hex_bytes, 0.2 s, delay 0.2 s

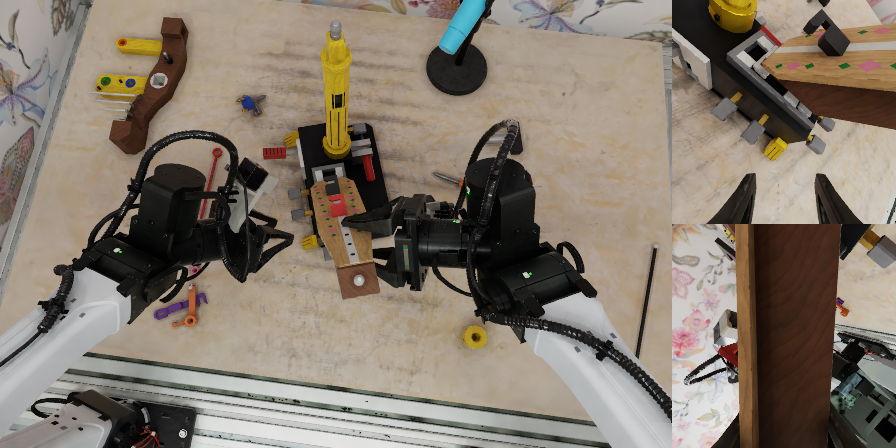R 19 566 127, -93 34 12, 14 64 -76, 45. L -90 663 161, 72 65 26, 62 -43 -65, 42. Camera 764, -1 97 25, 100 1 0

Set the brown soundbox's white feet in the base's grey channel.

8007FA801800800800FFF8008008008008008008CE
